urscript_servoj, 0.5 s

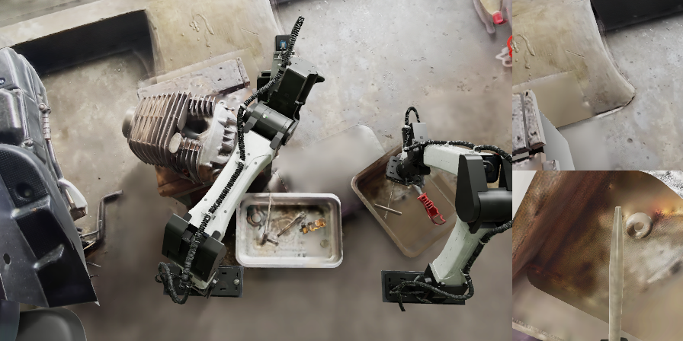R joints 3 126 61 -29 0 20, 315 -275 -231, -7 0 -100, -29 -96 2, 4. L joints -29 104 98 -36 -24 -21, 472 105 132, 79 3 -61, 4 -100 0, 36. Camera 75 132 880, 22 3 -97, 3 -100 -2
servoj([0.0485, 2.2024, 1.0591, -0.4980, 0.0022, 0.3410]) # right
rq_move(244) # right
servoj([-0.5096, 1.8203, 1.7098, -0.6279, -0.4267, -0.3607]) # left
rq_move(158) # left

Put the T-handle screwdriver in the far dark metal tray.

servoj([-0.0012, 2.1807, 0.7685, -0.1903, 0.0962, -0.4765]) # right
rq_move(255) # right
servoj([-0.5049, 1.8118, 1.7498, -0.6901, -0.4050, -0.3506]) # left
